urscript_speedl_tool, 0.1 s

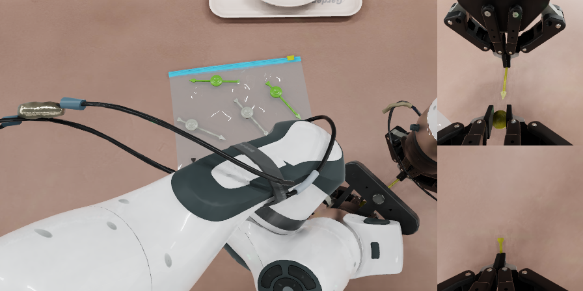R 294 818 252, 0 100 0, 61 0 -79, 2. L 222 817 198, 47 76 45, 68 1 -74, 20. Camera 865, -2 94 35, 100 2 0

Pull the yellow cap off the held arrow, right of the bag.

speedl(in_tool([0.000, 0.000, 0.000, 0.00, 0.00, 0.00]), a=5) # right
rq_move(254) # right
speedl(in_tool([-0.022, 0.004, 0.025, 0.16, -0.01, -0.17]), a=5) # left
rq_move(255) # left
